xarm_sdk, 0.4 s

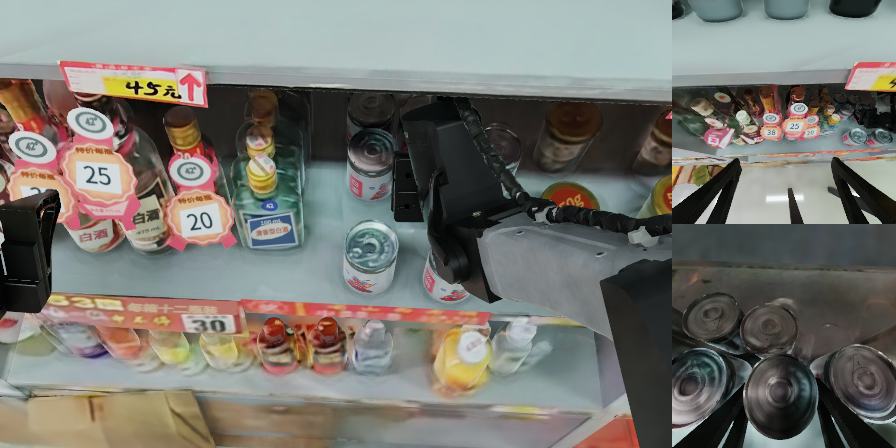R 391 -87 57, 74 2 -67, 4 -100 1, 61. L 189 247 306, 84 -2 -54, -3 -100 -1, 93. Camera -34 0 718, 47 2 -88, 5 -100 0
right.set_servo_cartesian([391.0, -87.0, 56.7, 179.0, -48.0, 2.8])
right.set_gripper_position(552)
left.set_servo_cartesian([188.6, 246.9, 305.9, -179.4, -57.4, -2.0])
left.set_gripper_position(850)

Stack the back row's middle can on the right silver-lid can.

right.set_servo_cartesian([394.5, -84.2, 56.8, 179.4, -46.5, 2.6])
right.set_gripper_position(103)
left.set_servo_cartesian([188.6, 246.8, 306.0, -179.4, -57.5, -2.0])
